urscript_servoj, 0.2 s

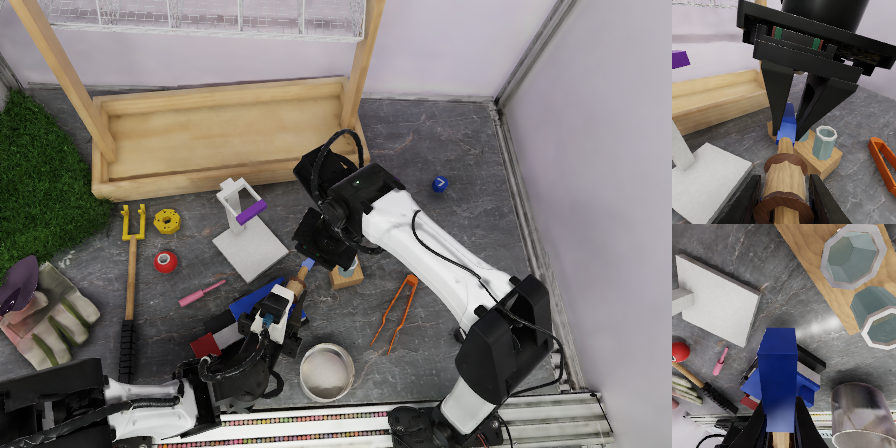R joints 35 105 90 -68 -14 62, 283 -63 135, -2 27 -96, -47 -85 -23, 17. L joints -75 97 27 62 -47 -6, 220 -27 134, 88 -45 -14, -45 -89 0, 32. Camera 5 -6 865, 42 -13 -90, -6 -99 11
servoj([0.6135, 1.8255, 1.5700, -1.1840, -0.2375, 1.0842]) # right
rq_move(206) # right
servoj([-1.3028, 1.6919, 0.4641, 1.0905, -0.8227, -0.1021]) # left
rq_move(166) # left

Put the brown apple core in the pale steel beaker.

servoj([0.6139, 1.8302, 1.5754, -1.1838, -0.2334, 1.0813]) # right
rq_move(255) # right
servoj([-1.3589, 1.6426, 0.4227, 1.0720, -0.8878, -0.1182]) # left
rq_move(176) # left
